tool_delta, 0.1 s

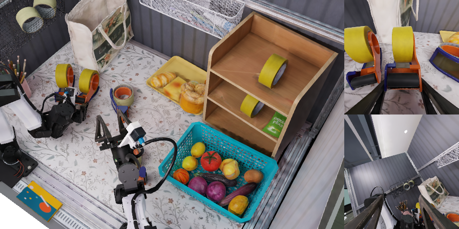R -188 891 639, -30 -57 77, 66 46 60, 71. L -386 1201 930, 26 32 91, 96 1 -27, 61. Camera 1248, 0 81 59, 100 1 0

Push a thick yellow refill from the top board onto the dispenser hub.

R500500500500500500501 L502501499500501499519
